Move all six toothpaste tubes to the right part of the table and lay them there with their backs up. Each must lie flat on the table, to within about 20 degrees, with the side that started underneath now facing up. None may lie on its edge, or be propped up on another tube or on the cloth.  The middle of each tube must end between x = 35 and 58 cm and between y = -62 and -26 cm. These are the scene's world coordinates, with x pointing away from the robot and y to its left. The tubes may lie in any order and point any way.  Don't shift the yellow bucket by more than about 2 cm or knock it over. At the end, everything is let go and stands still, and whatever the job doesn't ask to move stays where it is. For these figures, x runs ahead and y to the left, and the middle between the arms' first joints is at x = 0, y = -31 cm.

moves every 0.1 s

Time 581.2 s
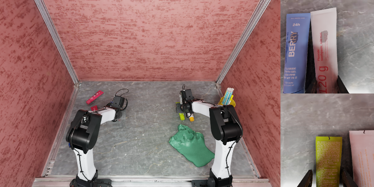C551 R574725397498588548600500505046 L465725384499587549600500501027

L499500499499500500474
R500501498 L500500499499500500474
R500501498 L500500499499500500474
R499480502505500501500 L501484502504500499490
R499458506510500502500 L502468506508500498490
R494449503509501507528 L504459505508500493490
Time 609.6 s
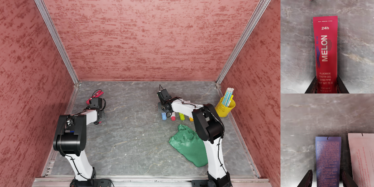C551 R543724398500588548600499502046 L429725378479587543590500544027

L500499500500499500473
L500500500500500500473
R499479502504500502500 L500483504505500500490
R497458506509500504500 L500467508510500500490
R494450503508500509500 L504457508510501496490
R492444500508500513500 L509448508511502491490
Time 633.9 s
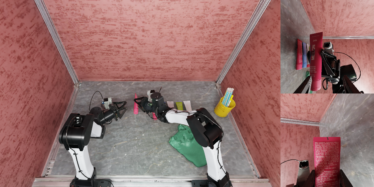C551 R494699393425538554543590496035 L479688380579500561500400500051

R526505506502500469490 L478503490498496499500
R526502507502500469490 L479505491497496499529
R526501507502500469490 L479504491497496499529
R527502507502500469490 L479503492497496499516
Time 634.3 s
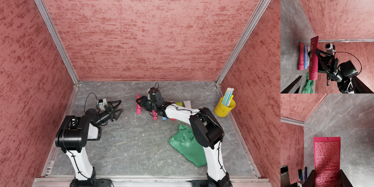C551 R499701395438557554566575498035 L473688379576499565500400500079

R527506507501500469490 L479502492497496499500
R526513505500500468490 L480503492497497499500
R525519505498501467490 L480504492496497499500
R525530504497501466490 L480505492496497499500
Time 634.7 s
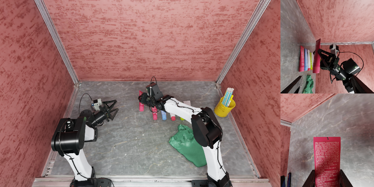C551 R504699399454568557583556500035 L466686378573499569500400498079

R525537501495501465490 L480505493495497499500
R523537496495500466490 L481507493495497498500
R520531495495500469490 L484508494494497498500
R518523496496500474490 L487510493493498498500
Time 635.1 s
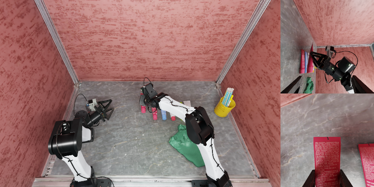C551 R507707400474579556595532499035 L460684378570498572500400497080

R516516496497501481490 L492509494494499498500
R516515496497501483490 L493510494494499498500
R514515496497501483490 L493512495493499498500
R511515497498500483490 L491512495493498498500
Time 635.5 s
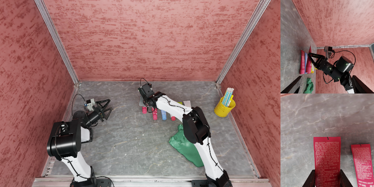C551 R509709401484581556598519499035 L457683377568498573501400496080

R511517496498500482490 L490510495493498498500
R512516495497500483490 L491511495493499498500
R512512496497501487490 L495512495493499498500
R512509496497501490490 L497513495493500498500
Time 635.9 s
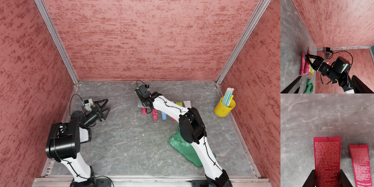C551 R509712401492583556600509500035 L455682377567498574501400497080

R511507496497501493490 L499513495494500498500
R509506497498501494490 L499512495494500498500
R508506497498501495490 L499512495494500498500
R507506497498501495490 L499512495494500498500
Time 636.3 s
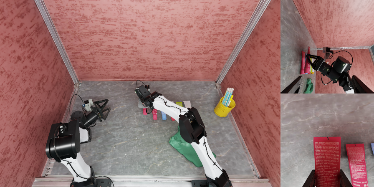C551 R511712400496583555600506499035 L455683377567499574500400498080

R505505498498500497490 L499511496495500498500
R503503499 L499507498496500498500
L500505500497500498500
L500504500
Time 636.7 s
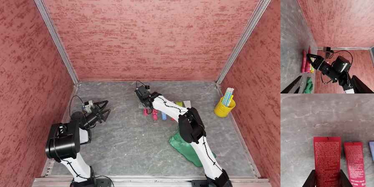C551 R512713400498584554600503499035 L455685376567500574499400501080

L500503500
L500503500
L500503500
L500503501
L500503501
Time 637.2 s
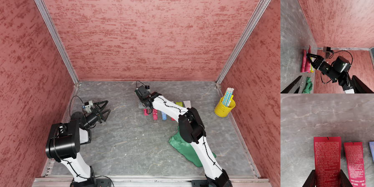C551 R512713400498584554600503499035 L455685376567500574498400502080

L500502501
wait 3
R500508499499500499490
R500516498498500498490
R501521497497500498490
